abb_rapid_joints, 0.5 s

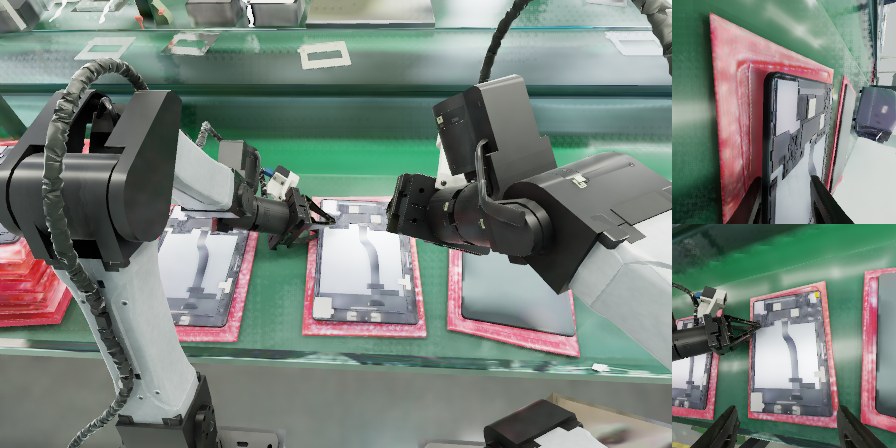R joints 26 53 50 -45 2 32, 248 -76 202, 62 26 -74, 1 -94 -33, 66. L joints 0 110 50 -3 50 -26, 368 61 29, 30 -76 -57, 7 -58 81, 35. Camera -79 -8 573, 64 7 -76, 6 -100 -3
T_ROB_R: MoveAbsJ [26.1,53.1,50.0,-44.7,1.9,31.6], vmax, fine, tool0;
T_ROB_R: g_MoveTo 66.5;
T_ROB_L: MoveAbsJ [-0.1,109.6,49.9,-2.7,49.7,-26.1], vmax, fine, tool0;
T_ROB_L: g_MoveTo 35.0;

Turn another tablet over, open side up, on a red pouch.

T_ROB_R: MoveAbsJ [12.4,49.5,44.9,-44.4,-7.2,21.2], vmax, fine, tool0;
T_ROB_R: g_MoveTo 65.4;
T_ROB_L: MoveAbsJ [4.3,104.1,57.0,-22.4,42.0,-12.3], vmax, fine, tool0;
